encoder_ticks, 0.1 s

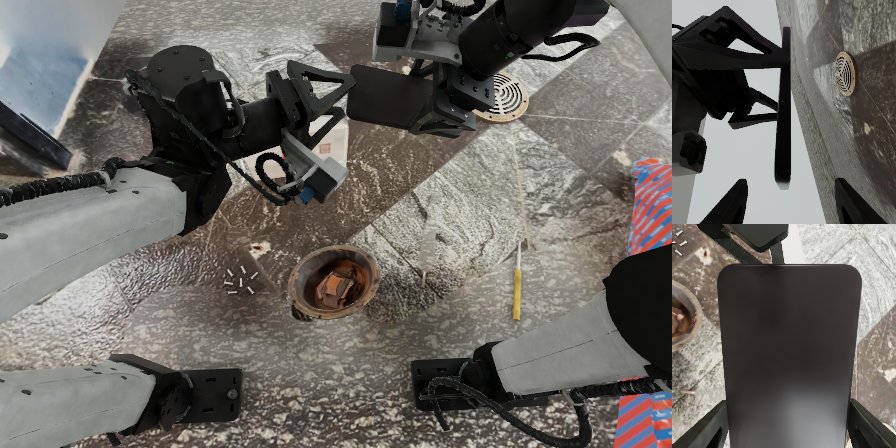R joints 5 100 101 -78 -25 -78, 355 -130 237, 17 44 -88, 98 -11 14, 80. L joints -20 89 43 40 44 106, 353 -27 240, 42 -90 -8, 15 15 -98, 62. Camera 49 -3 564, 38 -3 -93, -4 -100 2
2101,3187,3201,1158,1761,1157,80,1818,3059,2534,2501,2553,3252,62

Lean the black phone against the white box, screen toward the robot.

2129,3189,3229,1162,1788,1219,61,1818,3059,2534,2503,2553,3252,61
